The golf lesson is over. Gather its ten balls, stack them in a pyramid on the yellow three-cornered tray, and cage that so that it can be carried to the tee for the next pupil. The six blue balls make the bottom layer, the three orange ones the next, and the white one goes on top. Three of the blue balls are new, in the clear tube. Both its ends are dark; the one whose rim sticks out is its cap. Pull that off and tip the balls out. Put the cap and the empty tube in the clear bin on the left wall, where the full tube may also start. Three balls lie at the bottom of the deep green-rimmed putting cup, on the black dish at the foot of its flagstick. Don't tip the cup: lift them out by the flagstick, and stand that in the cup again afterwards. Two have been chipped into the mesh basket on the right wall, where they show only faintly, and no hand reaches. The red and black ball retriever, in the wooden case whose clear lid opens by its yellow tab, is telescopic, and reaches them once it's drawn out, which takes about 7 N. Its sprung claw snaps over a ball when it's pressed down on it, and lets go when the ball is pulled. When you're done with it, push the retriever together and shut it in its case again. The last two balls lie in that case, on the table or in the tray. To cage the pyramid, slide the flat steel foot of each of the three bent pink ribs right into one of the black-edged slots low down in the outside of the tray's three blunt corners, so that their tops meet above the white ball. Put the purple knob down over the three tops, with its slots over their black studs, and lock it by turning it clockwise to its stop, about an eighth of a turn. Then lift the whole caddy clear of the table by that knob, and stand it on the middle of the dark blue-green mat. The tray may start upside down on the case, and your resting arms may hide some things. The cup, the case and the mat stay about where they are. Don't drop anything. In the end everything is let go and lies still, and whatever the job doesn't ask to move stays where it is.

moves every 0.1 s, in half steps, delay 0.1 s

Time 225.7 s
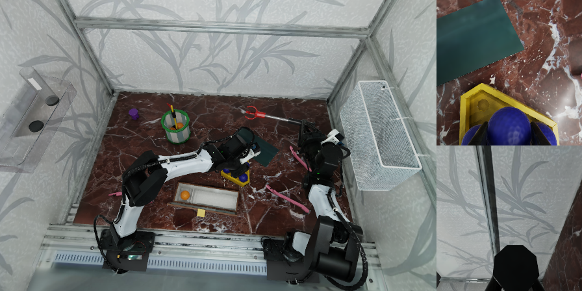C560 R583678382487499599500600501019 L534730363552582526544501410038

R500506498 L496532498
R500504498 L496524498
L496516498
L496512498
L496514498
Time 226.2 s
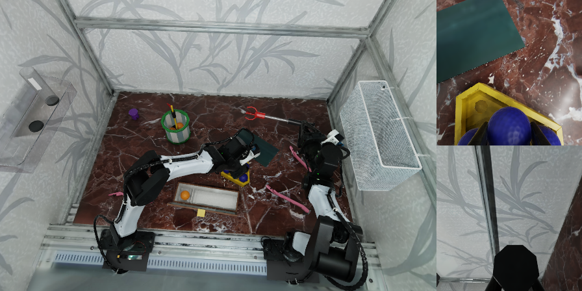C560 R583679382487500599500600500019 L534732363551582526544501410038

L496514498
L496510498
L496508498
L496508498
L494508498
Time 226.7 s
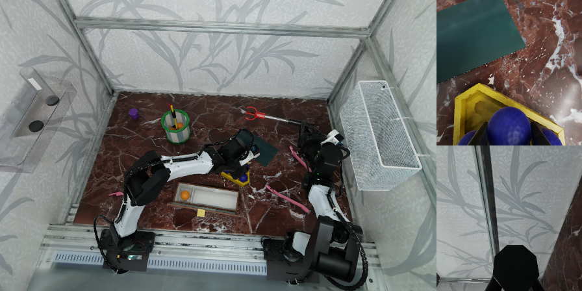C560 R583679382487500599500600500019 L534733363552581527545501411038

L494506496
L494506496
L494506496
L494506496
L494506496
L496506496
L494506496
L494506496498500504514
L496506496498500504508
L496506496498500504507
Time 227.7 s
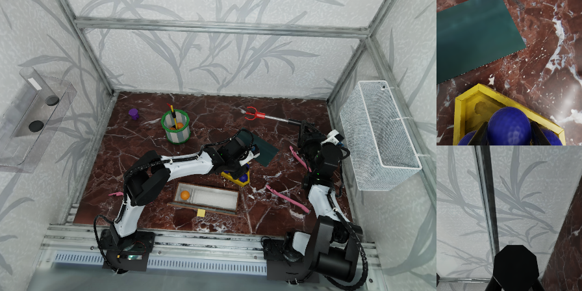C560 R583679382487500599500600500019 L534733364552581528546502411047

L495506492
L497506492
L497506492
L498504494
L498482494
L498458494
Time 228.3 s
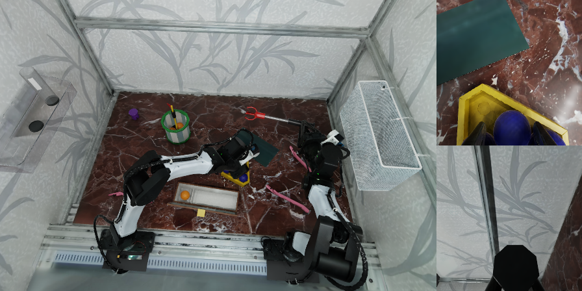C560 R583679382487500599500600500019 L533733364551581528545502411045

R473514494497496492490 L493432492498504502500
R447528488497492486490 L491406493
R433536485497490482490 L491392493502506496500
R433540485497492480490 L481382485506512496500
R439538486498494478490 L473374484508518495500
